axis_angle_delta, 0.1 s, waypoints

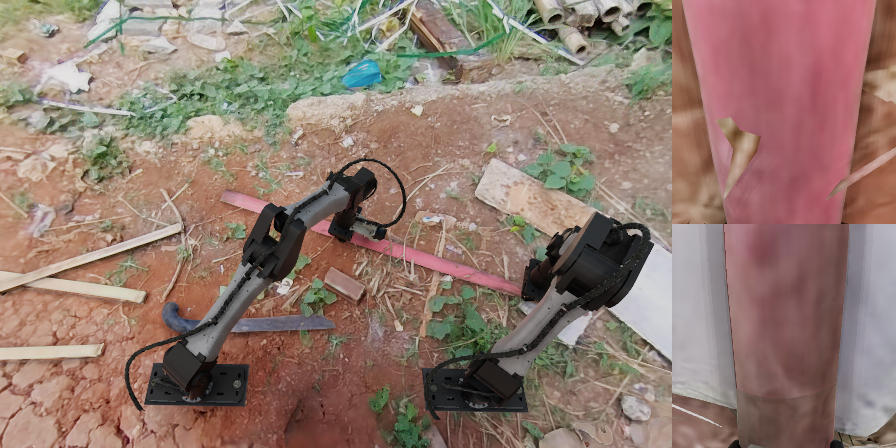R 257 -499 32, 1 1 -100, -94 34 0, 37. L 427 -20 25, 5 -1 -100, -94 34 -5, 43. Camera -116 -10 1044, 49 2 -87, 2 -100 -1

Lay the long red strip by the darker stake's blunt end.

right position: -0.2 0.1 -0.1; rotation: -0.38 0.75 0.54 0.4; gripper: 0.0
left position: -0.3 0.2 -0.5; rotation: 0.22 0.68 0.70 1.2; gripper: 0.0
